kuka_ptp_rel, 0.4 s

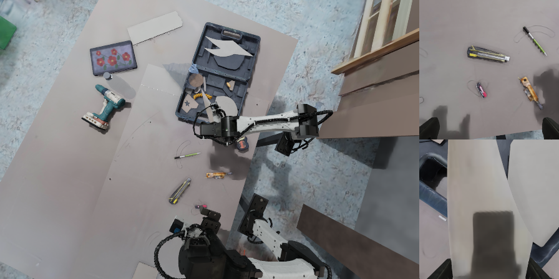R joints 28 111 88 -63 18 71, 361 -95 105, 22 -23 -95, -69 -73 2, 67. L joints 13 78 99 -83 6 12, 280 278 316, 47 0 -88, -1 -100 0, 94. Camera 337 56 938, 4 -8 -100, -90 -45 0

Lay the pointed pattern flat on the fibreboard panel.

R: PTP_REL {A1 5.98, A2 -2.75, A3 -3.81, A4 1.60, A5 -0.82, A6 -4.72}
R: GRIP(61.7)
